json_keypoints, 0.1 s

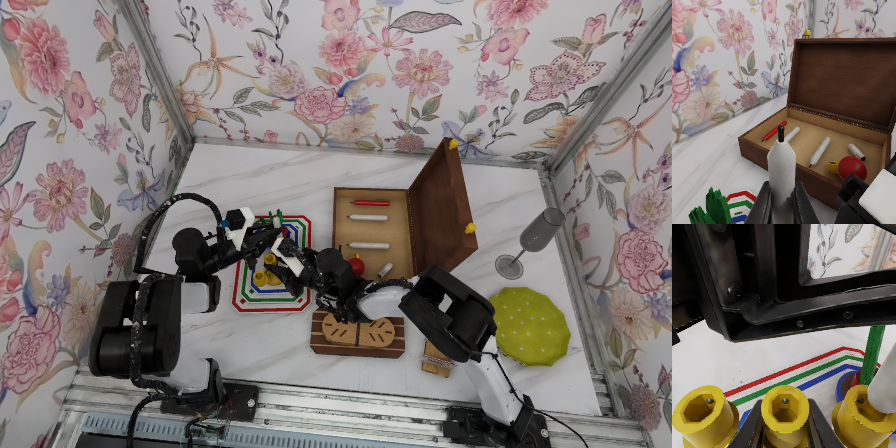R 295 214 97, 33 92 -19, 94 -34 0, 26. L 336 207 182, 61 -79 -1, -79 -61 -1, 14. Camera -101 41 899, 54 4 -84, 9 -100 2
{"right": {"points": [255.4, 103.1, 120.7, 273.6, 221.8, 97.5, 317.3, 205.9, 97.4]}, "left": {"points": [262.3, 302.2, 183.3, 322.1, 196.8, 182.2, 349.2, 217.7, 182.6]}}

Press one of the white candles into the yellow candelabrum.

{"right": {"points": [254.7, 100.9, 106.4, 278.7, 215.5, 75.5, 308.8, 204.5, 74.9]}, "left": {"points": [263.4, 302.6, 180.4, 329.8, 202.2, 179.3, 345.5, 214.6, 179.3]}}
